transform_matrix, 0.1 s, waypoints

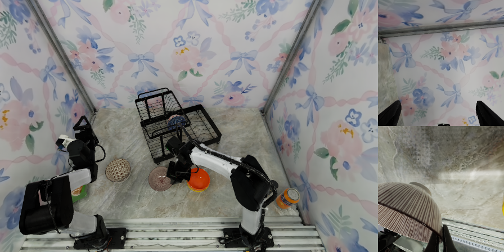R 207 15 102, -19 38 -91, -20 -92 -34, 5. L 413 412 247, 95 30 9, -6 -12 99, 93. Camera -125 -42 895, 64 -2 -77, -1 -100 2
right matrix: 0.962 -0.198 -0.186 0.207 -0.116 -0.917 0.381 0.015 -0.246 -0.345 -0.906 0.102; gripper: 0.005
left matrix: -0.311 -0.056 0.949 0.413 0.945 -0.119 0.303 0.412 0.095 0.991 0.090 0.247; gripper: 0.093

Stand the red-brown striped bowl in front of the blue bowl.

right matrix: 1.000 0.003 0.000 0.239 0.003 -0.864 0.503 0.008 0.002 -0.503 -0.864 0.132; gripper: 0.000
left matrix: -0.310 -0.056 0.949 0.413 0.945 -0.130 0.301 0.412 0.106 0.990 0.093 0.247
